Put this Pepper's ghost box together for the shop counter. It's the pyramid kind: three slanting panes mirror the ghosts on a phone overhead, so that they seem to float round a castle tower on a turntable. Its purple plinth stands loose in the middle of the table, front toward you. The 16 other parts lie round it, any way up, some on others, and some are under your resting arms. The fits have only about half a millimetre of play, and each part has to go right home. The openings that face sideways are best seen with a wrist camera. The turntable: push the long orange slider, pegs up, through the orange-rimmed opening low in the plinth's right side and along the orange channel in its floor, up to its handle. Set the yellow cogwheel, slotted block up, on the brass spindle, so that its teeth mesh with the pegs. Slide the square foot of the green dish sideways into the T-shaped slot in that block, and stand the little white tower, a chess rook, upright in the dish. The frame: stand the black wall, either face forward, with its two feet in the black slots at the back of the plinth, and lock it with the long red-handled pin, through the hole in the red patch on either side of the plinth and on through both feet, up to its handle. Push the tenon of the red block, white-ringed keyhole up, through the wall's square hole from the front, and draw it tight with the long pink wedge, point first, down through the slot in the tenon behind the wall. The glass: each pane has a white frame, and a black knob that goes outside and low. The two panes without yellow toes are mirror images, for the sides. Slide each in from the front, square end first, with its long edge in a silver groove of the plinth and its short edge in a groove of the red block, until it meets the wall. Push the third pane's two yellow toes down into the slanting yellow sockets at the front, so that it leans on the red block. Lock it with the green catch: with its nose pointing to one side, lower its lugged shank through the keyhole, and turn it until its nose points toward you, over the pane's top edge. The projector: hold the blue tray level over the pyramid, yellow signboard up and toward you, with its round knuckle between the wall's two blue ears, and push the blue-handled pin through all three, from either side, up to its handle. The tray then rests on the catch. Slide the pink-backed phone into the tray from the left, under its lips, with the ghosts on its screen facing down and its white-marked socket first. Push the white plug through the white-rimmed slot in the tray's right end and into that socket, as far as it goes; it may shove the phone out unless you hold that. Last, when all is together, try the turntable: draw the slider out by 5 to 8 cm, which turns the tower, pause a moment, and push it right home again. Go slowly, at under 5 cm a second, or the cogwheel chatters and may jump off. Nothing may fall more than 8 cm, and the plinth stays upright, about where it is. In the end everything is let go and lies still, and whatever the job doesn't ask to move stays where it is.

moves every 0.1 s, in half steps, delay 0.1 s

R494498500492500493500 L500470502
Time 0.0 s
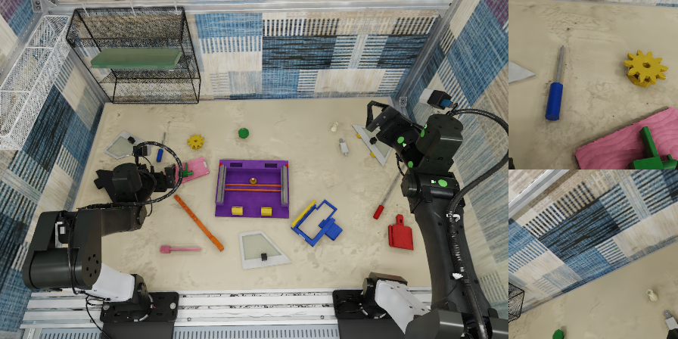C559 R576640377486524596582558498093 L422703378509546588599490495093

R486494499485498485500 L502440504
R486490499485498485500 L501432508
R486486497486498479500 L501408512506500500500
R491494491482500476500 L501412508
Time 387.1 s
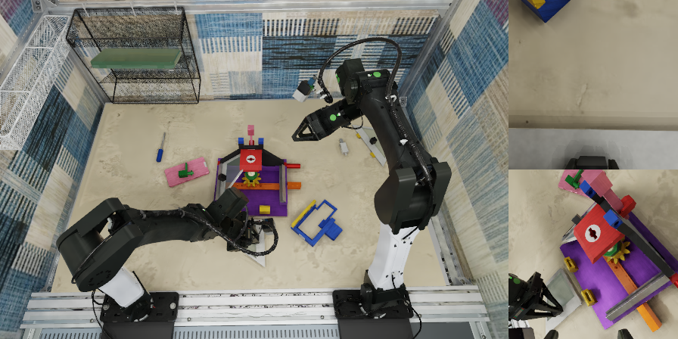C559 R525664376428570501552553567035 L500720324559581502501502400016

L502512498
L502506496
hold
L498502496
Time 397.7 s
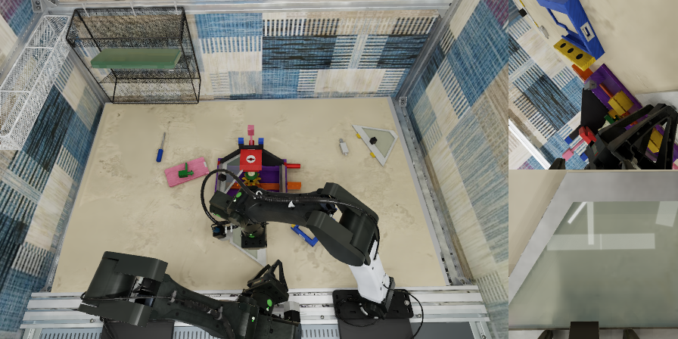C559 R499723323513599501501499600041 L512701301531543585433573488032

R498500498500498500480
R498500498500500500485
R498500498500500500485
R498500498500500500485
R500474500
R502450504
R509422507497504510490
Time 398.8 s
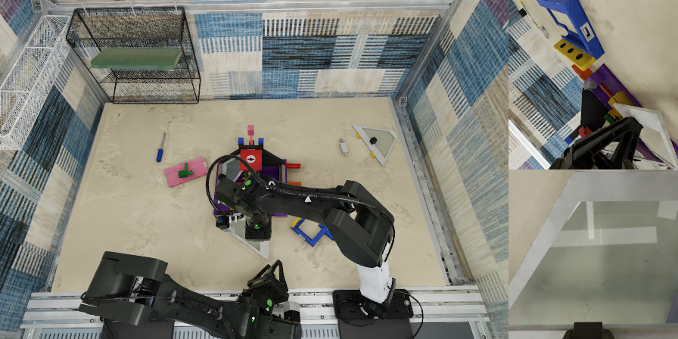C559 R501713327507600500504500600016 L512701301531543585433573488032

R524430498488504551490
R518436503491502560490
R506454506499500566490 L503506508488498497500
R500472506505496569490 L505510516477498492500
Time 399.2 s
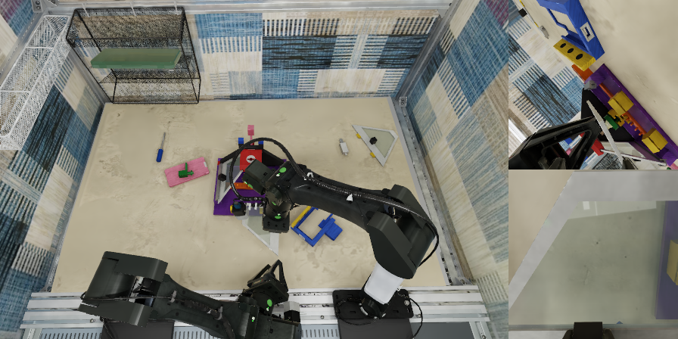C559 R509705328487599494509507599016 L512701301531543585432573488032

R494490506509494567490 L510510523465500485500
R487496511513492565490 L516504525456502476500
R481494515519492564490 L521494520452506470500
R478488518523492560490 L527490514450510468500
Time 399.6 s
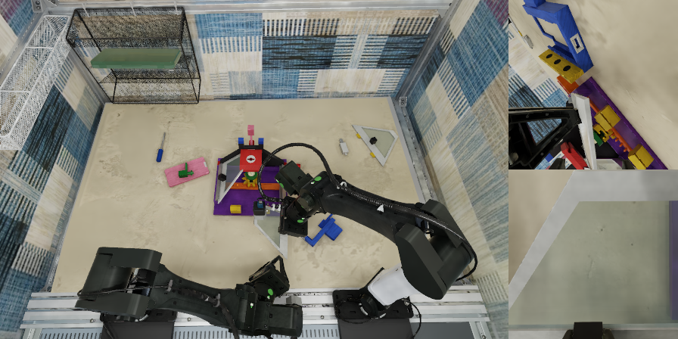C559 R516709326465594494510510599016 L513704304532555577437573474032

R476486530524490556490 L525494512450514468500
R475486542524490550490 L521498514450518468500
R472486550521492540490 L507506517450520468500
R470486548518492529490 L501508518450522468500
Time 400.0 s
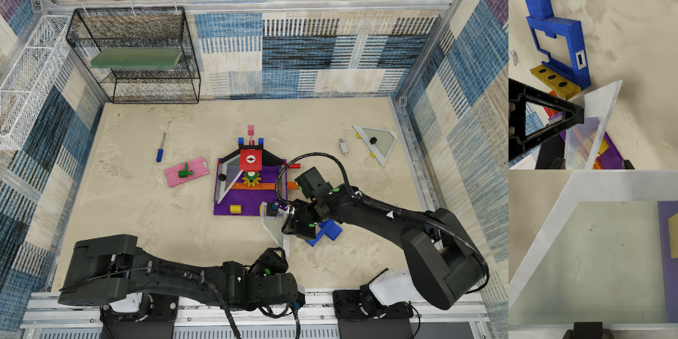C559 R518713329449586499509506599016 L514704309541567562446572457032

R469482534512490523490 L497504516453526464500
R474478522511492519490 L495498510455528462500
R475472516509494517490 L494486504457532457500
R475470514509496517490 L492476497462534453500
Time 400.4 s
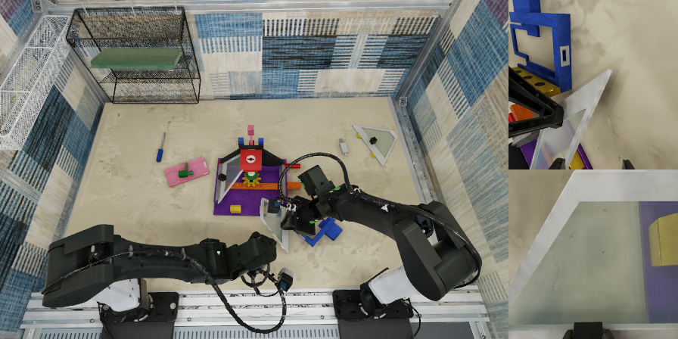C559 R517715332445584501507503600016 L509708315552574543452566442032

R477472512507496515490 L489464491466536447500
R479472510507496515490 L487456487472540444500
R481474509505496512490 L481450490479540440500
R485478509505498510490 L476448496485540439500
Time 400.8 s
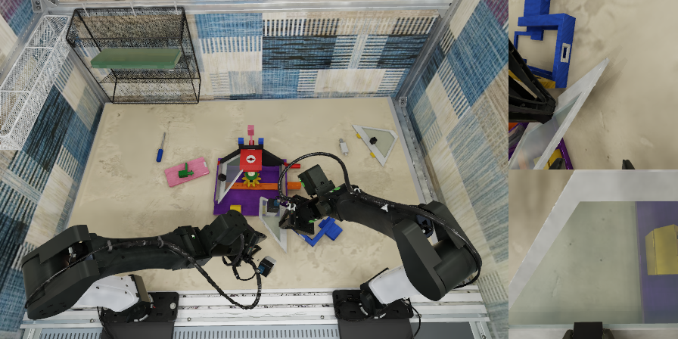C559 R516714332442582501505503600016 L503707318568569524460563433032

R489482509506498506490 L469454510493534441500
R493486508504500504490 L464460521500530444500
R498490506 L462466529506526446500
R500494502 L456474529510524451500
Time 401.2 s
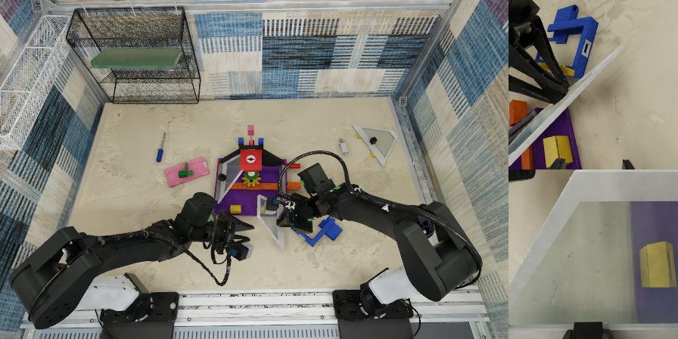C559 R514712333439580502504501600016 L494705325584553514471565429032

L448476524514522453500
L444474520520520455500
L459472507521518464500
L464470495523518468500
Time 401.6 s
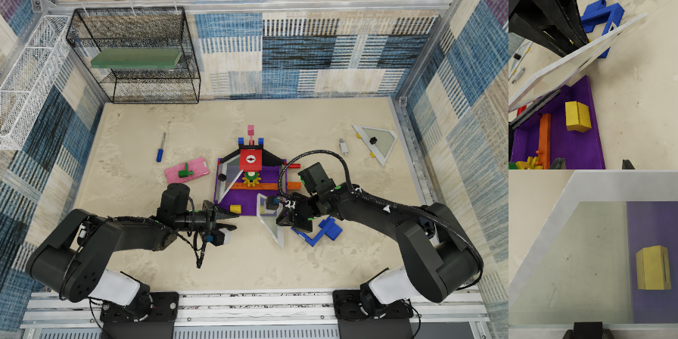C559 R514711334439579502504501600016 L484706333592537514483569429032

L465470489522516472500
L463476487520514475500
L465482487516510479500
L473484484516512481500
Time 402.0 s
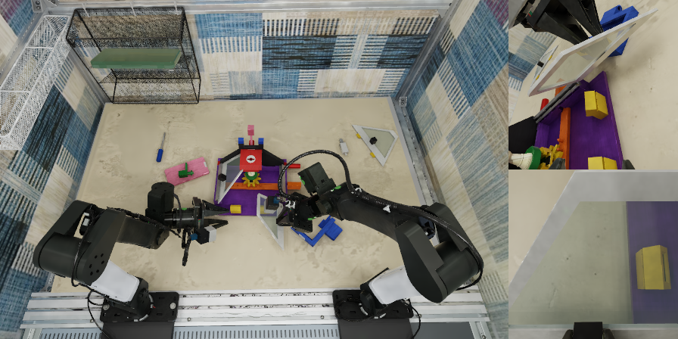C559 R514711334439579502504501600016 L478704335595526515490575434032

L477486482513510485500
L481486482513510487500
L483488483511508489500
L481492482509508489500
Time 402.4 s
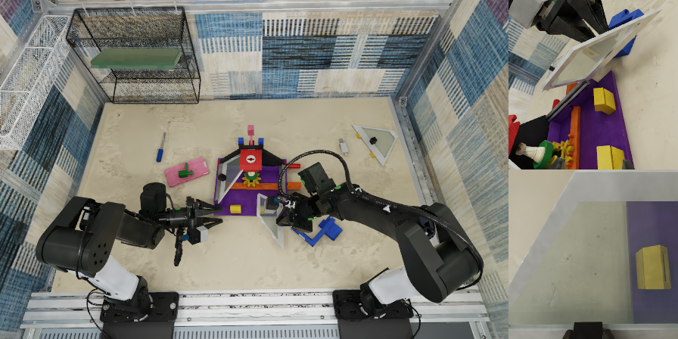C559 R514711334439579502504501600016 L474702336597520515494578437032

L481494482507506489500
L485494483507508491500
L491492481507508492500
L495492482506508494500
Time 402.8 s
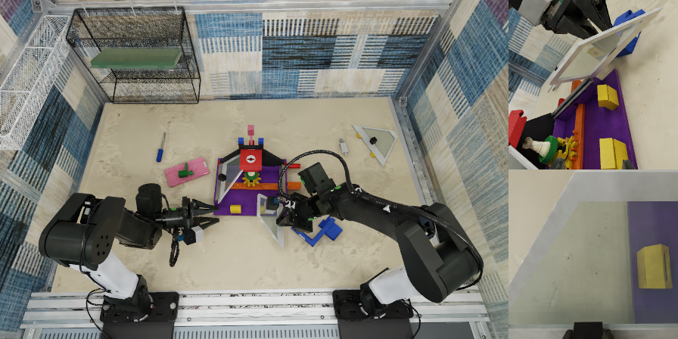C559 R514711333439579502504501600016 L472702336597517515496579438032

L497494482504506496500
L497494484504506496500
L497494484504504496500
L497496486
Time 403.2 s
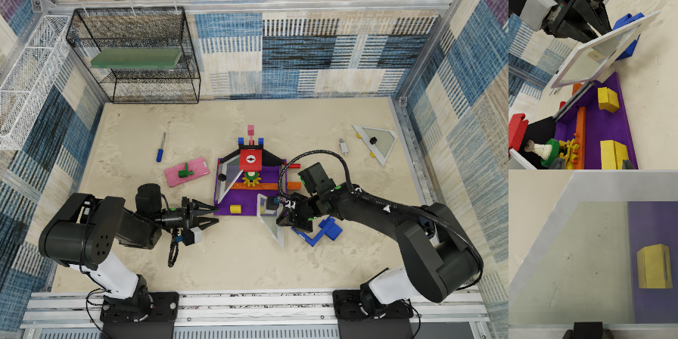C559 R514711333439579502504501600016 L472702335598516514496580439032

L499494490
L500494498
L500494500
hold
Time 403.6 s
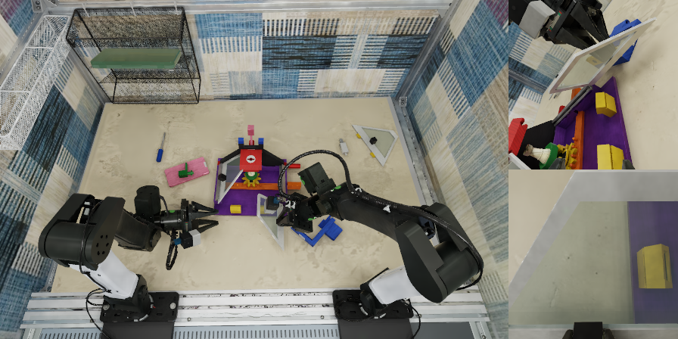C559 R514711333439579502504501600016 L472702334598514513496580440032

hold
hold
hold
hold
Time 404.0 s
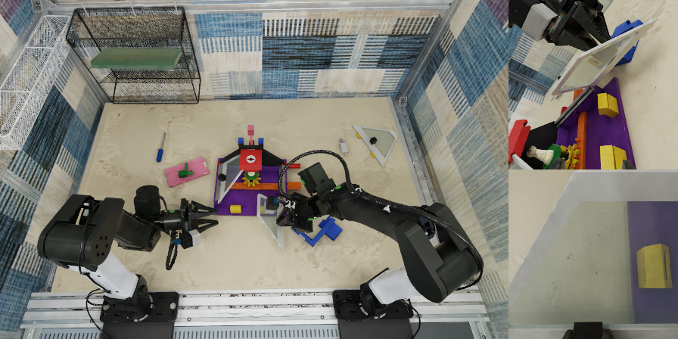C559 R514711333439579502504501600016 L472701334598514513496581441032

R500498504
R498496506
R495496508502500502490
R493496508
R495498508
R495498510
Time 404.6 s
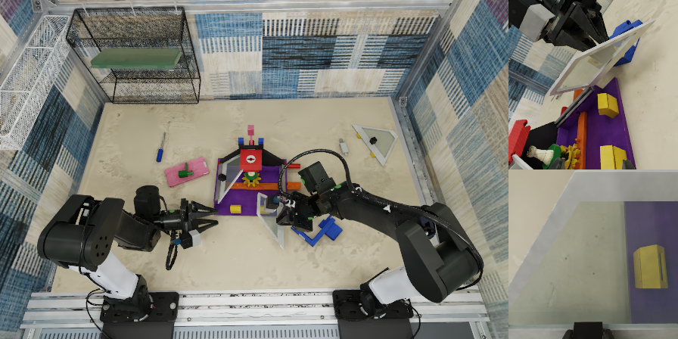C559 R514711334439579502505501600016 L471701334598514513496581441032

R495498510
R496500506
R498504502
R498504502
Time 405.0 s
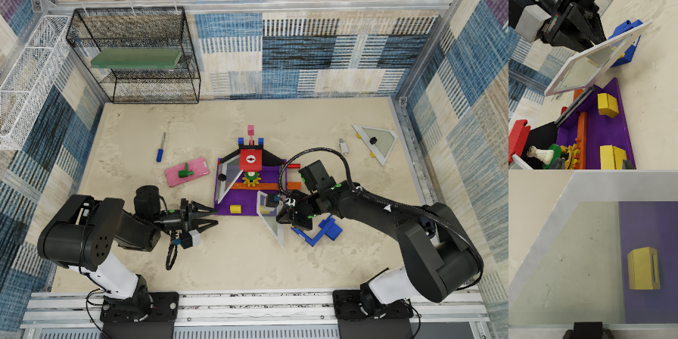C559 R514710335439579503505500600016 L471701334598514513496581441032

R498504502
R496504502
R496502502
hold
hold
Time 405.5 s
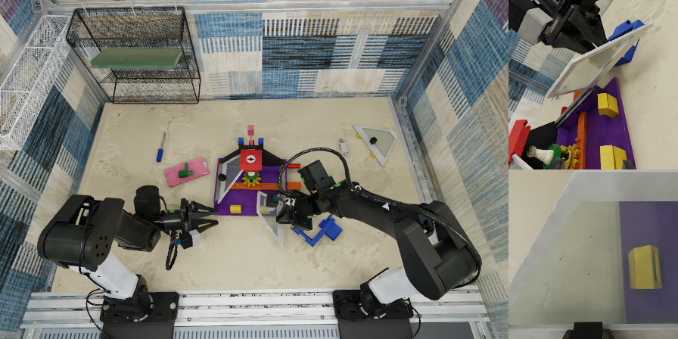C559 R514711335439579503505501600016 L471701334598514513496581441032

hold
hold
hold
hold
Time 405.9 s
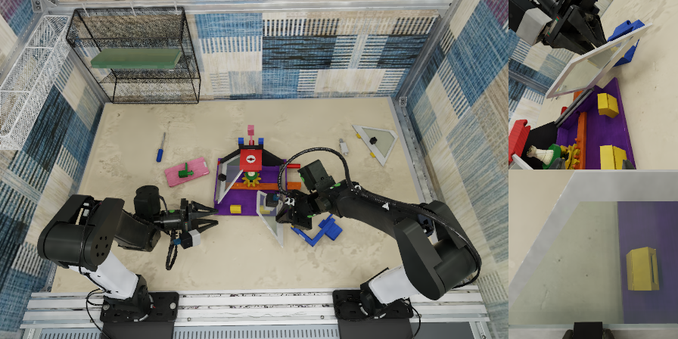C559 R514710336439579503505500600016 L471701334598514513496581441032

R496500496500498500490
R494500496
R496500500
R500500506
R502500506
R502500504
R502500500
R504500500
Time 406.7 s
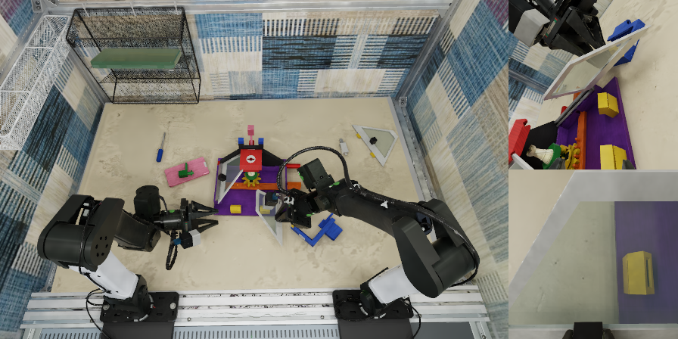C559 R513710336439579503504499600016 L471701334598514513496581441032

R504500502
R502502502
R502504500
R502504500
